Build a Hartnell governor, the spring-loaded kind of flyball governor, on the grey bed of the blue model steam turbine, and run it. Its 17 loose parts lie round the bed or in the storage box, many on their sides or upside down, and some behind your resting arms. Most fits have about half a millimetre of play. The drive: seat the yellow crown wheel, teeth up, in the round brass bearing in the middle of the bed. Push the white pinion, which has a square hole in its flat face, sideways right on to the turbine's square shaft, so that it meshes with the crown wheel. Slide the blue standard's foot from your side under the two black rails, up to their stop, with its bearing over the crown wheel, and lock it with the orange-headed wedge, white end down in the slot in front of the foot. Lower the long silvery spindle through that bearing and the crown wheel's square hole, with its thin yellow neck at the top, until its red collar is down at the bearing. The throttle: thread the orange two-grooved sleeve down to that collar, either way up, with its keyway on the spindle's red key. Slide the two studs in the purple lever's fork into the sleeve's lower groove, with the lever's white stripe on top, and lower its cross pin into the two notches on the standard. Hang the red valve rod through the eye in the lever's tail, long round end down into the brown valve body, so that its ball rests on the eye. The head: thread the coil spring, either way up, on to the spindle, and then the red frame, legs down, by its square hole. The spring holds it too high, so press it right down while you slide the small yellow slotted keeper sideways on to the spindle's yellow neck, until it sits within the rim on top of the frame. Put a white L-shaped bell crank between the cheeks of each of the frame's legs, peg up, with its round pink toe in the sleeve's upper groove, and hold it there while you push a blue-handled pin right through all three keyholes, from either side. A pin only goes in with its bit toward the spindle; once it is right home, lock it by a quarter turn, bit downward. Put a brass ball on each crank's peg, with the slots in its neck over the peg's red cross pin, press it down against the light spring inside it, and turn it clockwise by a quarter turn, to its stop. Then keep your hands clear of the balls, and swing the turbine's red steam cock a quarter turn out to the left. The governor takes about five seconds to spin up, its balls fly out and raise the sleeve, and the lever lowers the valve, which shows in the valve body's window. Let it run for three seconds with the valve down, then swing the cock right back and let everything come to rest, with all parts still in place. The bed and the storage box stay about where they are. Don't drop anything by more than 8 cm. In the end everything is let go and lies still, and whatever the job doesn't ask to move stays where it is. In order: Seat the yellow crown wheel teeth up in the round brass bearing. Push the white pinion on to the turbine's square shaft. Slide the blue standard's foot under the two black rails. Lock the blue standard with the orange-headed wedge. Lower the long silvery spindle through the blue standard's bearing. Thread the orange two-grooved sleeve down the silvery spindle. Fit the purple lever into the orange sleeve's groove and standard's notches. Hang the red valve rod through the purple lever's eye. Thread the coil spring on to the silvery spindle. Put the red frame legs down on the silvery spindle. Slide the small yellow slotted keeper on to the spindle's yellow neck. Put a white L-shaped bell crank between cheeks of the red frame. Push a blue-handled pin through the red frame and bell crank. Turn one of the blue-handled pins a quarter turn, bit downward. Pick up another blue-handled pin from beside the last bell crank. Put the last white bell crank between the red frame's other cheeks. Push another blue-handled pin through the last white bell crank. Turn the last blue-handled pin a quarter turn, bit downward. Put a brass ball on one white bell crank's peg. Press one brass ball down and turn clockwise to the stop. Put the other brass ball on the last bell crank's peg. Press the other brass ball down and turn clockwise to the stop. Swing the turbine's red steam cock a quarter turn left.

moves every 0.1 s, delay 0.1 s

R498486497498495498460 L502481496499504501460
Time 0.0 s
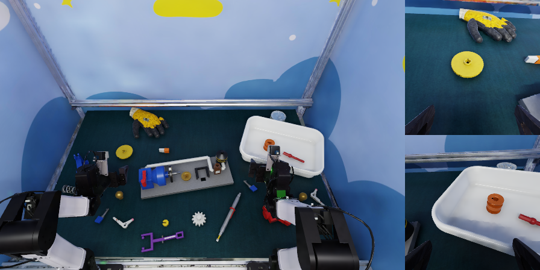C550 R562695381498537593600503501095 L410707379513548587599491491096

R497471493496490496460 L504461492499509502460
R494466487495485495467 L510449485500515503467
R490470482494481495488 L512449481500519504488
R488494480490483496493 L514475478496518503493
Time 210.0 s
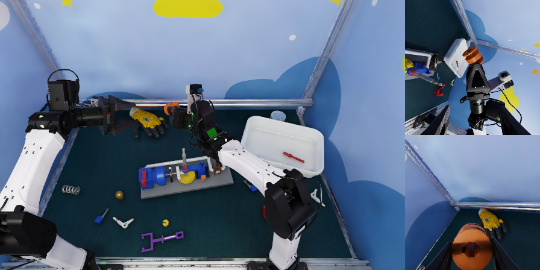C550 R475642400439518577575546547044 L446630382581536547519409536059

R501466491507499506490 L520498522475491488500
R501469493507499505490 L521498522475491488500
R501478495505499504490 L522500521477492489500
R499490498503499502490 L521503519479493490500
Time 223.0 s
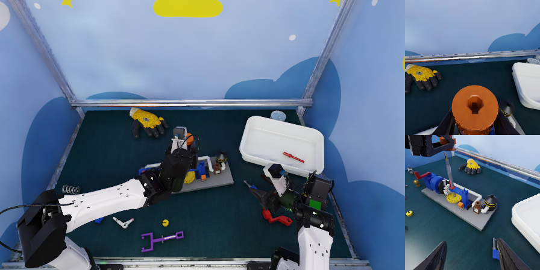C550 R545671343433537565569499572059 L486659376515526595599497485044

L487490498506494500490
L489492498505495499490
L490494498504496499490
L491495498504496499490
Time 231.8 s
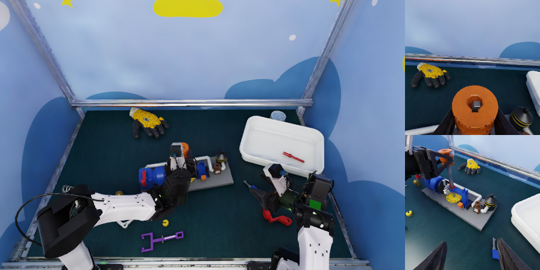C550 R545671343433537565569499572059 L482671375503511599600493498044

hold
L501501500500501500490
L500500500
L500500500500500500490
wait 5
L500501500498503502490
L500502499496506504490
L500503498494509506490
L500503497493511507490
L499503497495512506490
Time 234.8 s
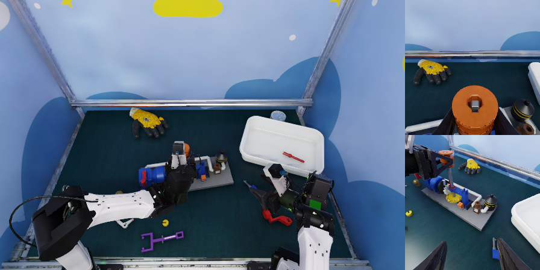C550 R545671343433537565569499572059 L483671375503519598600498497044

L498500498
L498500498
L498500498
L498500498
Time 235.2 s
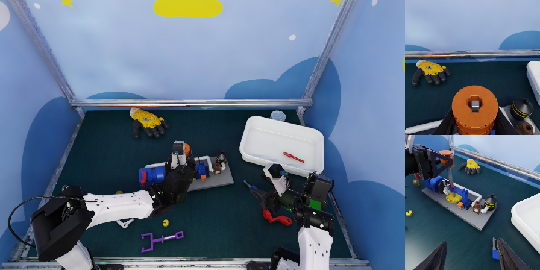C550 R545671343433537565569499572059 L483671374505519598600498495044

L498500499
hold
hold
hold
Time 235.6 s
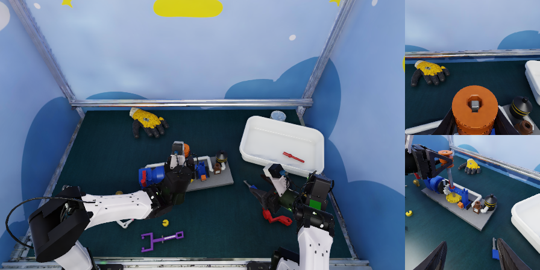C550 R545671343433537565569499572059 L483671374507519598600498493044

hold
L499499499
L500498499
L500499500
L500501500
L500504500
L500507500
L500508500
L500511500
L501514500
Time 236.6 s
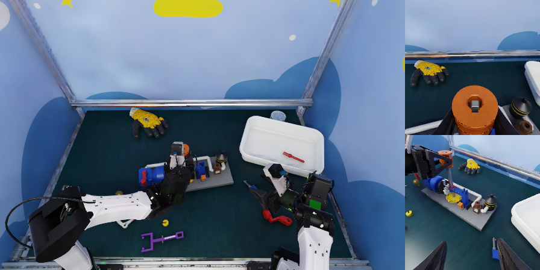C550 R545671343433537565569499572059 L482672374507518598600497493044

L501516500
L501519500
L501522501498499502490
L502524501498499503490
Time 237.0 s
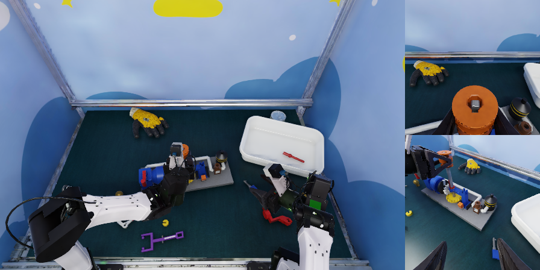C550 R545671343433537565569499572059 L482672374507516598600496493044

L501526501497499504490
L501527501497499504490
L501521501
L501523501
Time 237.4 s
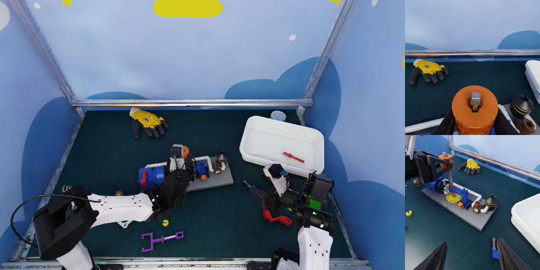C550 R545671343433537565569499572059 L482675374507517598600496493044

L501525500498499503490
L500527500497499504490
L500530500496499505490
L501533500496500506490
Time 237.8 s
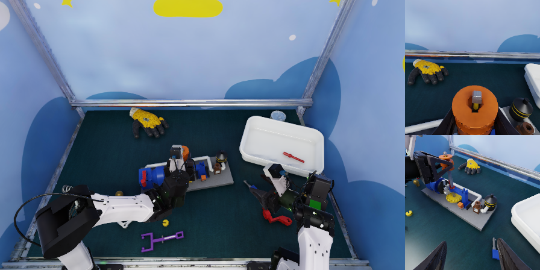C550 R545671343433537565569499572059 L482675374507514599600494494044

L501534500495500506490
L501535499495500506490
L501536499494500507490
L501537499494500507490
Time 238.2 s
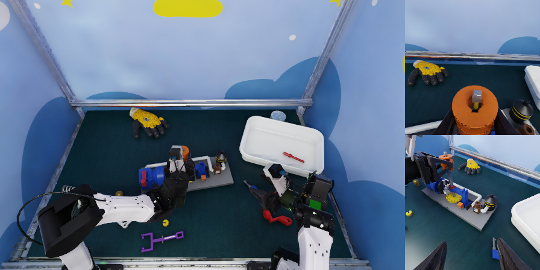C550 R545671343433537565569499572059 L482675374506512599600493495044

L501538499493500507490
L501540499493501507490
L501541499493501507490
L501544499492501507490
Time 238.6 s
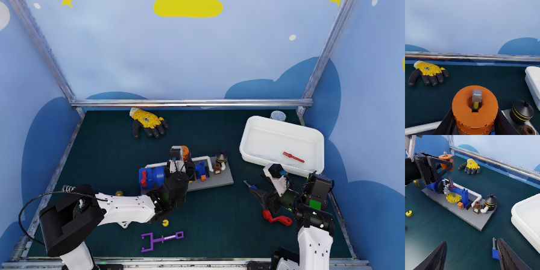C550 R545671343433537565569499572059 L482675374506511599600493495044

L502547499492501507490
L500500500500500500490
hold
hold
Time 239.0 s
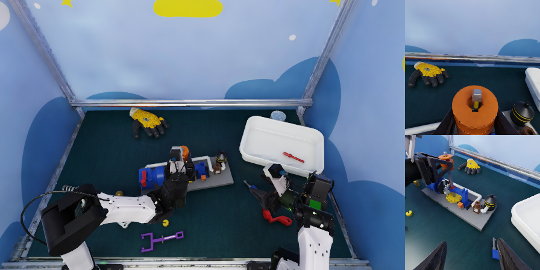C550 R545671343433537565569499572059 L482675374505510599600493495044

hold
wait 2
L501501500
L500500500
hold
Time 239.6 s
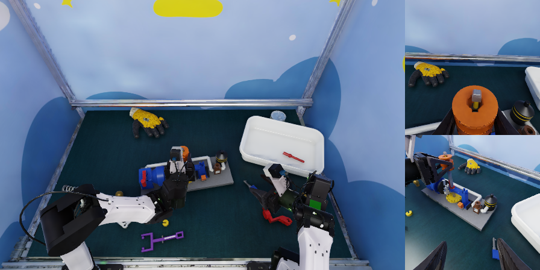C550 R545671343433537565569499572059 L482675374506510599600494495044

hold
hold
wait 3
L500500500499500501490
L501500500498500502490
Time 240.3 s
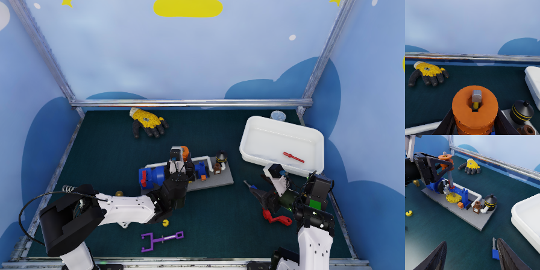C550 R545671343433537565569499572059 L482675374506511599600494495044

L501501500497500502490
L501501501497500503490
L501501501496500504490
L501501501496500504490
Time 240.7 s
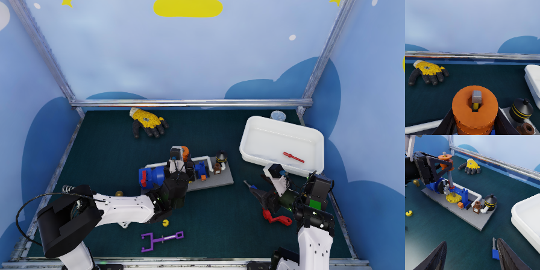C550 R545671343433537565569499572059 L482675374506513599600494494044

L502501500496500504490
L502502500496500504490
L502504500497501503490
L501507501497500503490
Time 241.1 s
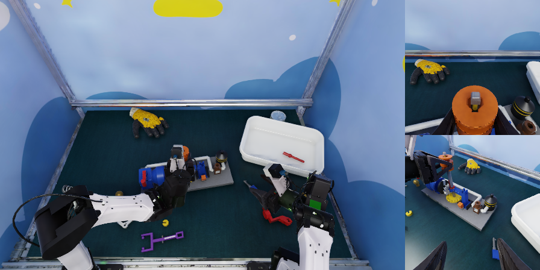C550 R545671343433537565569499572059 L482675374506516598600497495044

L501509500498500502490
L501512500498500503490
L501515500498500503490
L500517501498500503490
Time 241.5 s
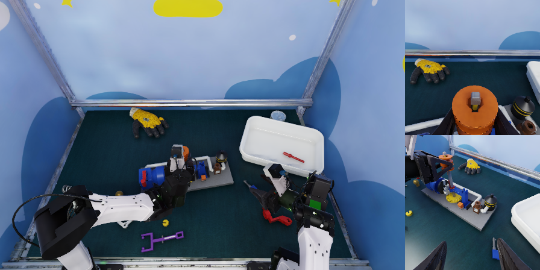C550 R545671343433537565569499572059 L482675374506517598600496495044

L500520501498500503490
L500522500498500503490
L501524500498501503490
L501527500498500504490
L500530500497500505490
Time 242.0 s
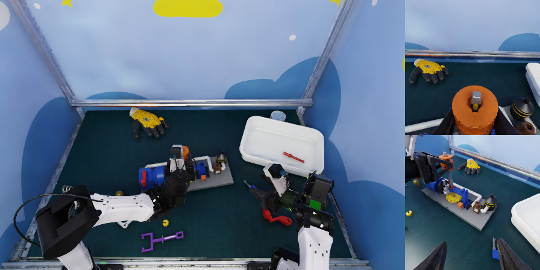C550 R545671343433537565569499572059 L482675374506515599600494495044

L500532500496501506490
L500534499495501506490
L500535499495501507490
L501537499495501507490
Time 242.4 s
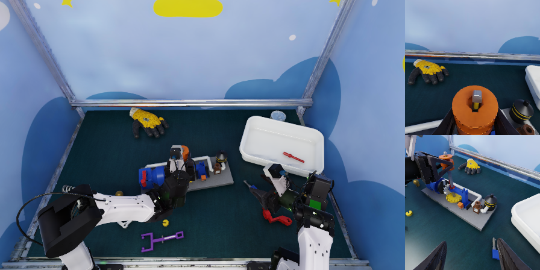C550 R545671343433537565569499572059 L482675374506513599600493495044

L501538499494501507490
L500539499494501507490
L501540498493501507490
L501542498493502507490
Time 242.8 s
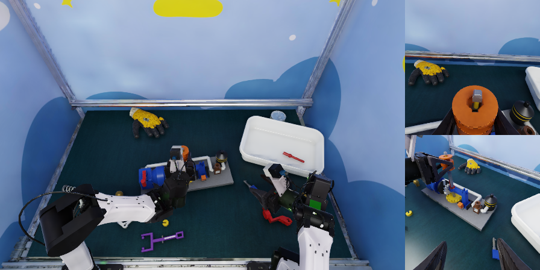C550 R545671343433537565569499572059 L482675375505512599600493496044

L501543498493502507490
L501546499493502507490
L500500500500500500490
hold
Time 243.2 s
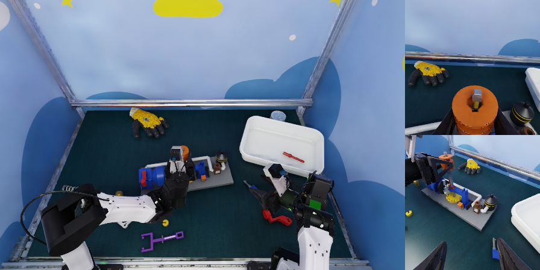C550 R545671343433537565569499572059 L482675374505510599600493496044

hold
L501502500
hold
hold
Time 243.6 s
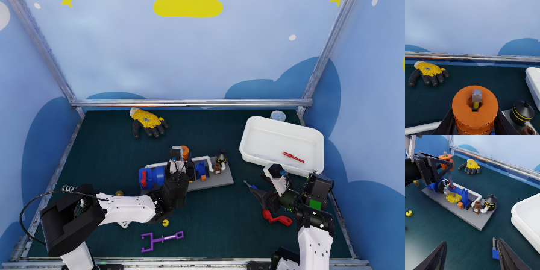C550 R545671343433537565569499572059 L482675374505511599600493496044

L500501500
hold
L500500500
hold
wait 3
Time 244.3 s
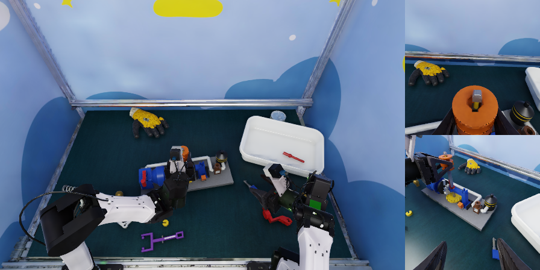C550 R545671343433537565569499572059 L482675374505511599600493496044

hold
L500501500499504502490
L500502500497508504490
L501503499495513506490
L502504498494515507490
L502504498496516506490
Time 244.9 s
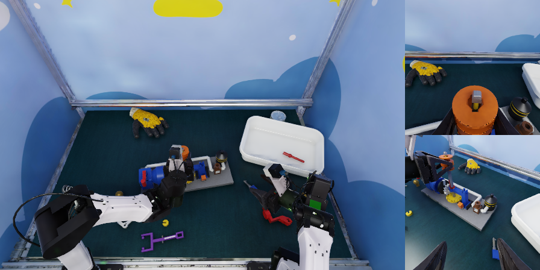C550 R545671343433537565569499572059 L482675374511515598599494489044

L502503498498515505490
L502503497500515504490
L502503497501515504490
L501503497501508503490
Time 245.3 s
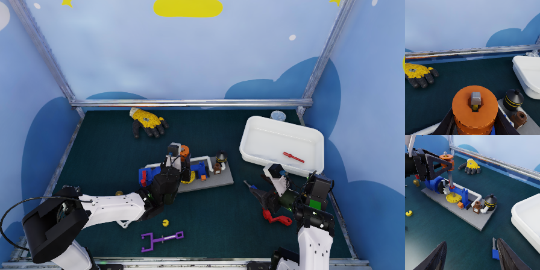C550 R545671343433537565569499572059 L482675375524518595597496476044

L501503497501500503490
L501503497500494503490
L499503499500490503490
L499503500500487503490
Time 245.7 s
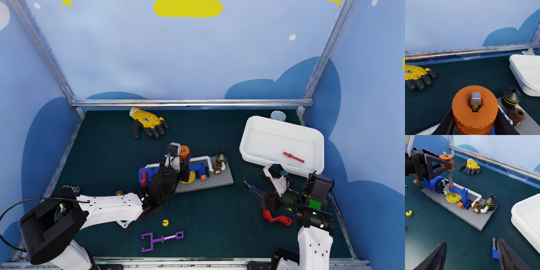C550 R545671343433537565569499572059 L482675374526518595597496475044

L499503500500486502490
L499503500500486502490
L498503500500486502490
L498504500500486502490
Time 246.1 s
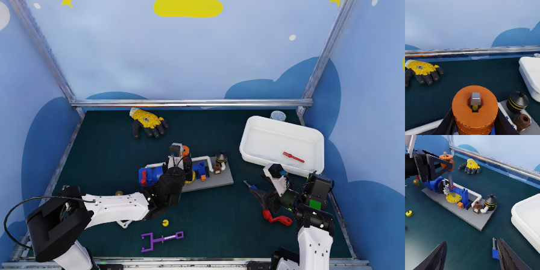C550 R545671343433537565569499572059 L482675374513519597599497487044

L499504499500486502490
L499504499500486502490
L498504499500485503490
L498504499500487502490
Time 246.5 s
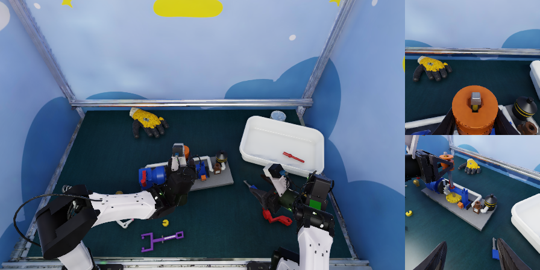C550 R545671343433537565569499572059 L482675375500520598600497500044

L498504499501488502490
L498504499501489502490
L499504499501489503490
L499504499500489503490
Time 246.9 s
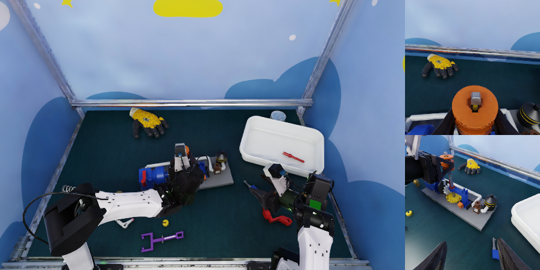C550 R545671343433537565569499572059 L482675375490519598599497511044

L499504499500490503490
L498504499500495503490
L498504499501500502490
L499504499501504503490
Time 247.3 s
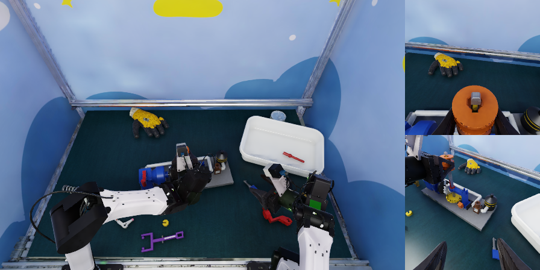C550 R545671343433537565569499572059 L482675375483520597598497518044

L499504499501507503490
L500503499500509503490
L501503499499510504490
L502503500499512504490
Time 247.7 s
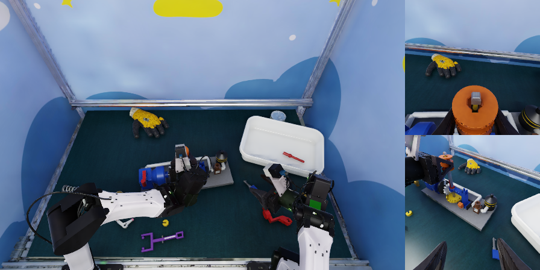C550 R545671343433537565569499572059 L482675374488518598599496513044

L502503500500513504490
L502503499500514504490
L502503499501515504490
L502503499500511504490
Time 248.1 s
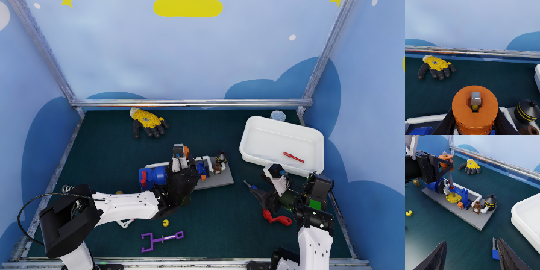C550 R545671343433537565569499572059 L482675374498519598600496503044

L502503499500508504490
L502503499500504504490
L501503499500503503490
L500503499500503503490
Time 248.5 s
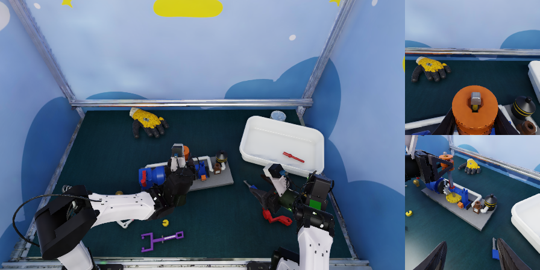C550 R545671343433537565569499572059 L482675374504519598600496497044

L500503499500503503490
L500503499500502503490
L500503499
L500503499
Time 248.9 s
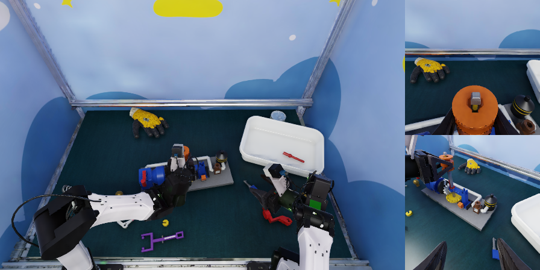C550 R545671343433537565569499572059 L482675374506518598600497495044

L500503499
L499503500
L499503500
L499503500
L499503500
L499503500
L499502500
L499502500
L499502500
L499502500
L499502500
L499502500
L500502500
L500502500
L500502500
L500502500
L500501500
L500500500
L500503500
L500506500
L500508500
L500511500
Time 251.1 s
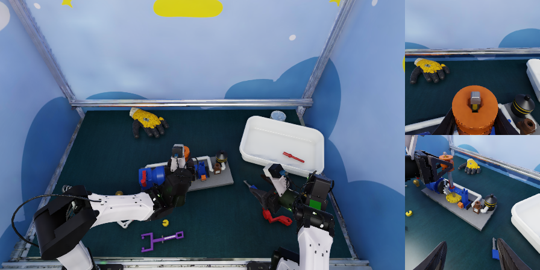C550 R545671343433537565569499572059 L482675374506518598600498494044

L500514500
L500515500
L500515500
L500516500
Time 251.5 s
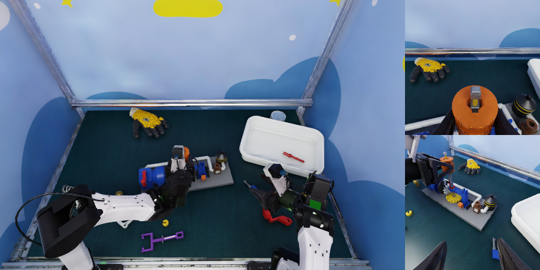C550 R545671343433537565569499572059 L482677374505518598600497495044

L500515500
L500516499
L500515499
L500515499
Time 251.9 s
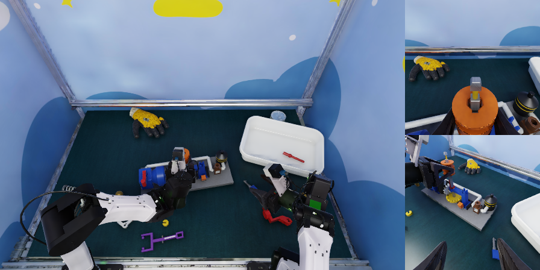C550 R545671343433537565569499572059 L482679374505518598600498495044

L500514500
L500511500
L500509500
L500508500
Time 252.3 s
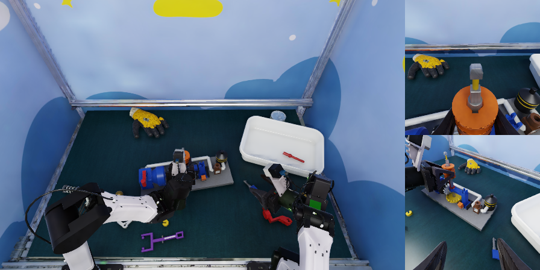C550 R545671343433537565569499572059 L482682374506519598600498495044

L500508500
L499508500
L500508499
L500507499
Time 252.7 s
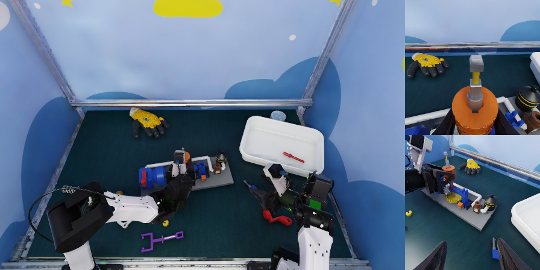C550 R545671343433537565569499572059 L482684374506519598600498494044

L500509499
L500510500
L500511500
L499511499
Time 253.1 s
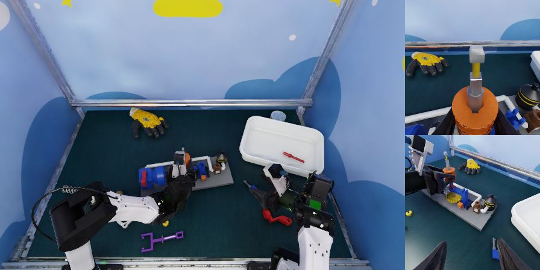C550 R545671343433537565569499572059 L483686374506519598600499494044

L499510499
L499509499
L500510500
L500510500
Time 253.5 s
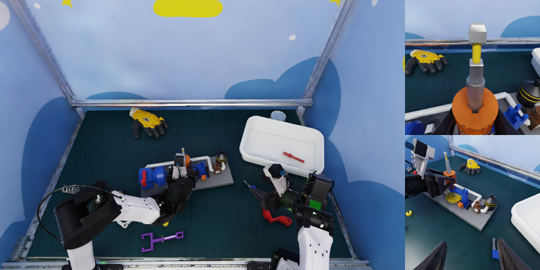C550 R545671343433537565569499572059 L482689374506519598600499494044

L499509500
L499508499
L499508499
L499508499
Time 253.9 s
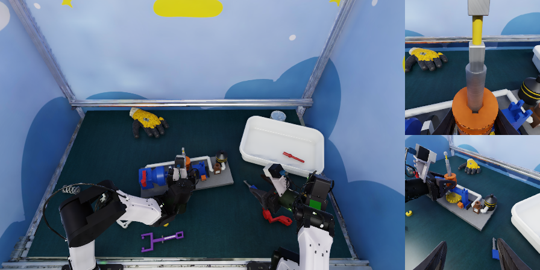C550 R545671343433537565569499572059 L483692374506520598600499494044

L500507499
L499505499
L499503500
L499501500
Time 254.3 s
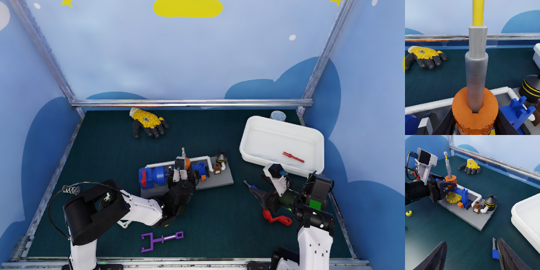C550 R545671343433537565569499572059 L483694374506520598600499494044

hold
hold
L499501499501500500514
L499501499501500500512
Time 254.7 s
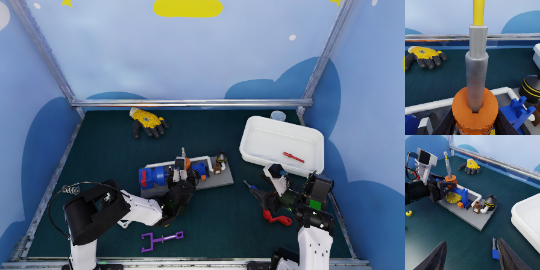C550 R545671343433537565569499572059 L483694374506519598600498494044

L499501500501500500511
L502494501502500498500
L503492502502500496500
L503492502502500496500
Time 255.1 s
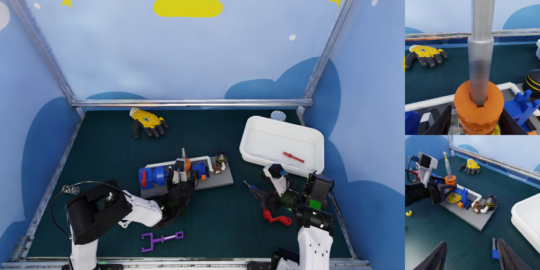C550 R545671343433537565569499572059 L482696374506521598600501494055

L503492502502500496500
L503492502502500496500
L503492501502500496500
L502492501502500497500
L502493501
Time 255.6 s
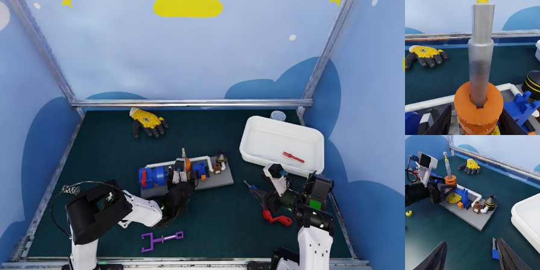C550 R545671343433537565569499572059 L482696374506520598600501494055

L502495501
L502496501
L501496501
L501497501
